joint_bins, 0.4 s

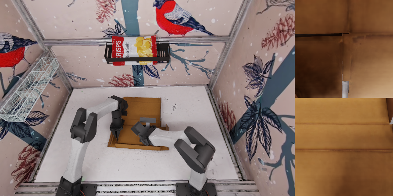R joints 50 102 56 -18 30 46, 282 -64 14, 63 -4 -78, -6 -100 -1, 41. L joints -26 135 106 -82 8 -20, 277 129 25, -38 2 -92, -7 -100 0, 2. Camera -127 -76 887, 65 1 -76, 0 -100 -2

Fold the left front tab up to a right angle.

128 128 128 127 128 128 144 129 128 128 127 129 129 0
